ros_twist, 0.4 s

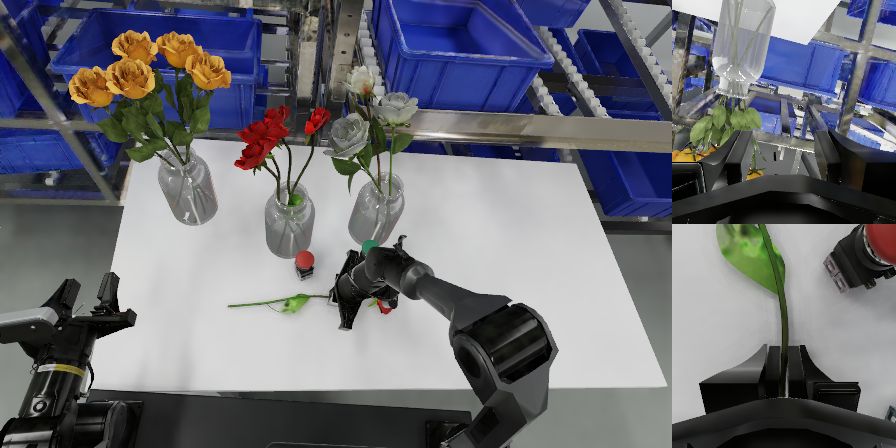R 268 -74 20, 1 30 -95, 100 -6 -1, 5. L 189 325 210, 96 13 -24, -18 96 -22, 48. Camera -2 15 845, 48 -9 -88, 5 -99 13

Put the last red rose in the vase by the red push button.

right_twist: {linear: {x: 0.003, y: 0.030, z: 0.265}, angular: {x: 0.09, y: -0.29, z: 0.44}}
right_gripper: {position: 0.000}
left_twist: {linear: {x: 0.000, y: 0.000, z: 0.000}, angular: {x: 0.00, y: 0.00, z: 0.00}}
left_gripper: {position: 0.048}
